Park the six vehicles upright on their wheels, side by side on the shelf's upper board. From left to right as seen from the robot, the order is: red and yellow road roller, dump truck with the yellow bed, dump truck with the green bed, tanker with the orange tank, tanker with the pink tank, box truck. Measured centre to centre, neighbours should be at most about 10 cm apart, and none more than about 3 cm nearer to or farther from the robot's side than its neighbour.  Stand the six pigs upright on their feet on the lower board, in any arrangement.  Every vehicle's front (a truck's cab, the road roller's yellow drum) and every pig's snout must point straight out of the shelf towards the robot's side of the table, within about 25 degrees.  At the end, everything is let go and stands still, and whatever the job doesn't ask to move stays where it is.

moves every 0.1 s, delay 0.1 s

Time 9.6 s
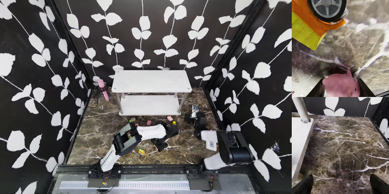C551 R595708377509547588600492494092 L524724316487599492560501420050

L503499501500500499495
L503499501500500499495
L503499500500500499495
L501499500500500499495
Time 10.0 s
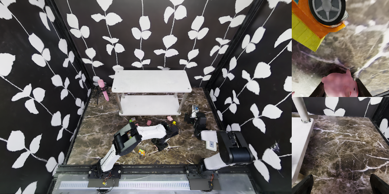C551 R595708377509547588600492494092 L524724316488599492560501420044

L501500500500500499495
L500500499500500499495
L500500500500500500495
L499500499500500500495
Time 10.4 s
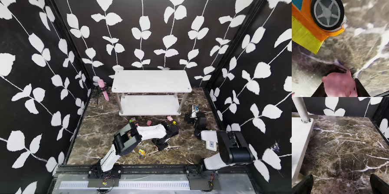C551 R595708377509547588600492494092 L525724317489599493560501420040

L498499499500500500508
L498485507503503498500
L497471514505506497500
L505459536512512485500
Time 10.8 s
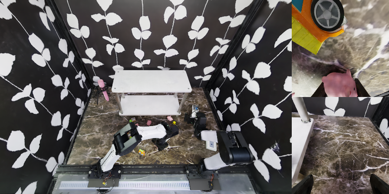C551 R595708377509547588600492494092 L525724317489599493560501420040

L514449556520517474500
L520441568524519464500
L521441569525520460500
L523442564525520458500
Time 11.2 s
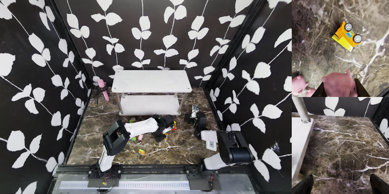C551 R595708377509547588600492494092 L526711332512599507552500414040

L526440559526519456500
L531440554526518454500
L536439550526517452500
L545446551525517453500
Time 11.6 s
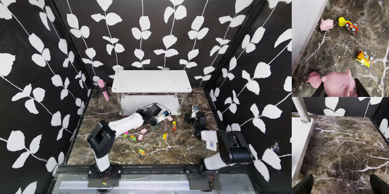C551 R595708377509547588600492494092 L527700348544587521543500410040

L552451552524517454500
L559468552519517460500
L559488549514516466500
L559496547511516472500
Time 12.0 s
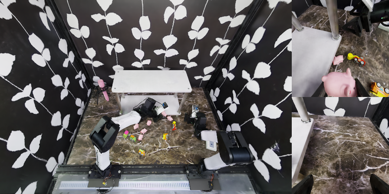C551 R595708377509547588600492494092 L539695366578557526533499405040

L557494545510515474500
L549492540510512478500
L540496534509509482500
L526502524508506488500
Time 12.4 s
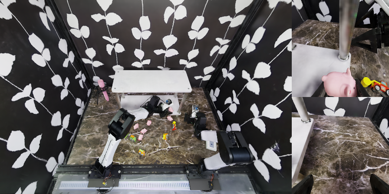C551 R595708377509547588600492494092 L555703380589541519522497402040

L516506519508503493500
L507503511506501496500
L503498508505500497500
L502497506504500497500
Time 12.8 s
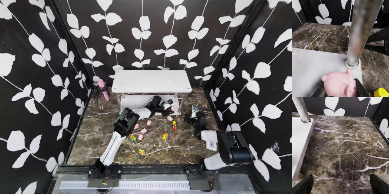C551 R595708377509547588600492494092 L559708385591537517519498402040

L502497505504500497500
L502497505504500497500
L502497505504500497500
L501497505504500498500
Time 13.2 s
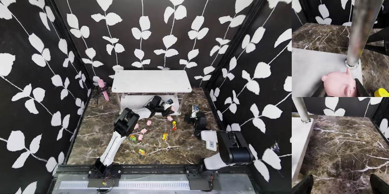C551 R595708377509547588600492494092 L559708385591537517519498402040

L501497505504500498500
L501497505503500498500
L501497504
L501498503
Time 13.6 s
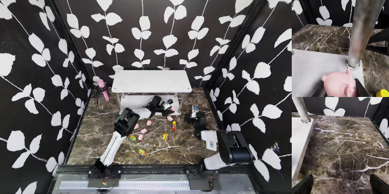C551 R595708377509547588600492494092 L559708385592535518520500402040

L501498501
L500498501
hold
hold
hold
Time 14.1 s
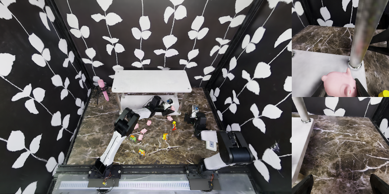C551 R595708377509547588600492494092 L559708386592534519520500402040

hold
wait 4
L500499499500501500540
L500499499500501500540
L500499499500500500524
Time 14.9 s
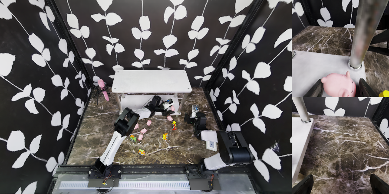C551 R595708377509547588600492494092 L560707386592534519520501402068

hold
L488493495499501501500
L477485491498503502500
L467481494497493504500
